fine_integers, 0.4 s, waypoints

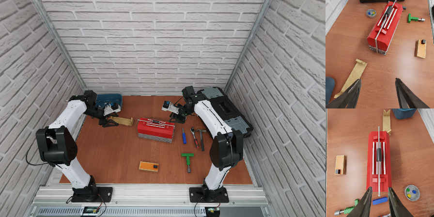R 356 -111 208, 13 60 -79, 98 -20 1, 32. L 362 215 186, 12 -66 -74, -98 -18 0, 59. Camera -123 -59 886, 64 0 -77, 0 -100 1
35646,-11056,20791,-20521,-16703,-7019,3167,36166,21467,18606,19695,-16469,7630,5943

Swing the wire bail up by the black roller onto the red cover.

35263,-11006,21032,-20443,-16641,-6948,3182,36168,21462,18617,19699,-16486,7637,5980
